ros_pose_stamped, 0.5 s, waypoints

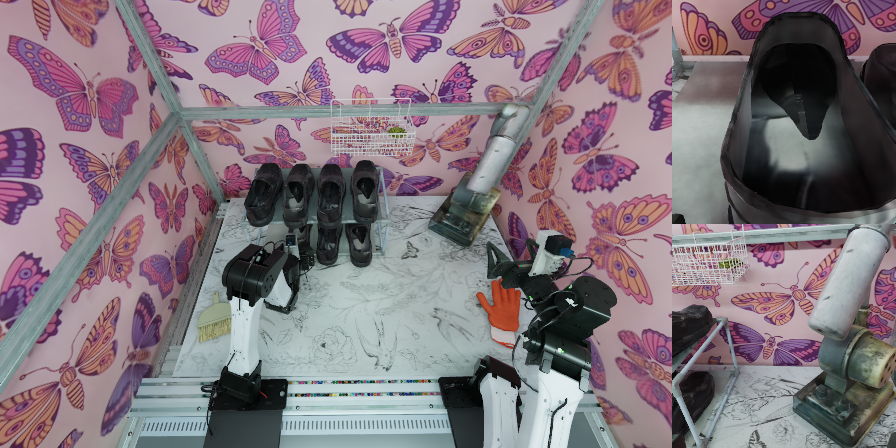R 233 -326 351, 99 10 -4, 9 -99 -3, 92. L 455 214 49, 98 1 -20, 1 -100 -1, 92. Camera -127 65 868, 64 0 -77, -1 -100 -1
right_pose: {position: {x: 0.2330, y: -0.3257, z: 0.3510}, orientation: {x: -0.720, y: -0.022, z: -0.692, w: 0.045}}
right_gripper: {position: 0.0921}
left_pose: {position: {x: 0.4549, y: 0.2142, z: 0.0486}, orientation: {x: -0.775, y: -0.001, z: -0.631, w: 0.007}}
left_gripper: {position: 0.0916}

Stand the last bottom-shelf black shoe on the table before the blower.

right_pose: {position: {x: 0.2330, y: -0.3256, z: 0.3508}, orientation: {x: -0.720, y: -0.022, z: -0.692, w: 0.045}}
right_gripper: {position: 0.0924}
left_pose: {position: {x: 0.4768, y: 0.2064, z: 0.0516}, orientation: {x: -0.770, y: 0.006, z: -0.638, w: -0.006}}
left_gripper: {position: 0.0921}
